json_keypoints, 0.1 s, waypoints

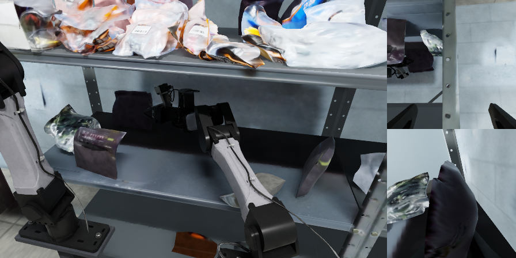R 532 234 69, 11 99 -5, 96 -12 -25, 39. L 110 509 229, 82 0 -58, 2 100 3, 92. Camera -329 -153 531, 84 19 -51, 22 -97 0
{"right": {"points": [518.3, 115.0, 74.7, 504.0, 237.7, 76.1, 560.2, 230.5, 61.3]}, "left": {"points": [11.8, 508.9, 298.5, 111.1, 564.6, 230.9, 108.8, 452.7, 228.0]}}

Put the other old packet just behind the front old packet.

{"right": {"points": [520.8, 113.9, 85.6, 522.1, 234.3, 86.3, 542.3, 232.3, 81.8]}, "left": {"points": [11.8, 508.8, 298.7, 111.2, 564.5, 231.2, 108.8, 452.6, 228.3]}}
